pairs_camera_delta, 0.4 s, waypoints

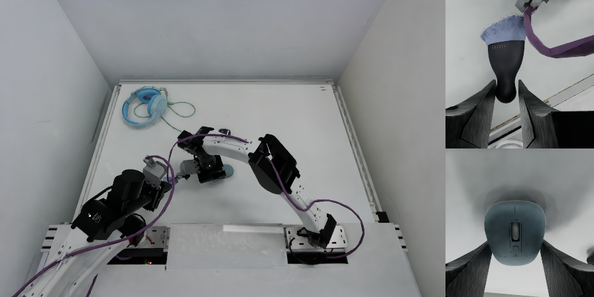R -12 92 903, 8 52 85, -28 -81 52, 57. L -219 152 769, 34 -19 92, 86 45 -23, 25. Camera 856, 0 -49 -87

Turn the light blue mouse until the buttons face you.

R: position x=-8 y=-9 z=-4 rotation rx=-1.8 ry=-27.8 rz=-44.3 grip=-41 | L: position x=+0 y=+0 z=+0 rotation rx=+0.1 ry=+0.1 rz=-0.1 grip=-25
